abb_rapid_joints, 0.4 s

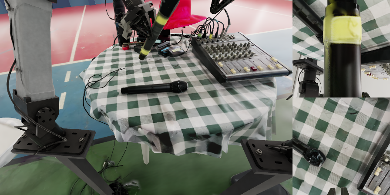R joints 27 89 98 -75 -8 -9, 295 -133 255, 29 30 -91, 62 -78 -6, 7. L joints -26 117 113 -83 35 -98, 318 48 181, -21 -53 -82, 94 -34 -2, 35. Camera -168 13 338, 73 11 -68, 10 -99 -5
T_ROB_R: MoveAbsJ [27.5,89.0,97.8,-75.4,-7.9,-9.0], vmax, fine, tool0;
T_ROB_R: g_MoveTo 7.2;
T_ROB_L: MoveAbsJ [-26.3,117.2,113.3,-82.8,34.5,-97.6], vmax, fine, tool0;
T_ROB_L: g_MoveTo 34.6;

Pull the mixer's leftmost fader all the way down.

T_ROB_R: MoveAbsJ [18.8,92.3,80.8,-64.8,-0.7,2.5], vmax, fine, tool0;
T_ROB_R: g_MoveTo 6.2;
T_ROB_L: MoveAbsJ [-26.2,117.1,113.0,-82.8,34.5,-96.9], vmax, fine, tool0;
T_ROB_L: g_MoveTo 0.0;
